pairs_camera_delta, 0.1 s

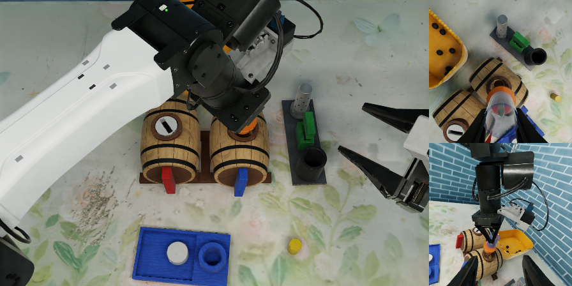R 162 -12 491, -84 -46 29, 49 -87 2, 51. L 37 -52 628, 30 18 94, 69 64 -35, 33. Camera 730, 0 -46 -89

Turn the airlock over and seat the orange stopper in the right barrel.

R: position x=+0 y=+0 z=+0 rotation rx=+0.1 ry=+0.0 rz=+0.0 grip=+1 | L: position x=-1 y=+1 z=+1 rotation rx=-0.5 ry=-0.5 rz=+0.0 grip=-33
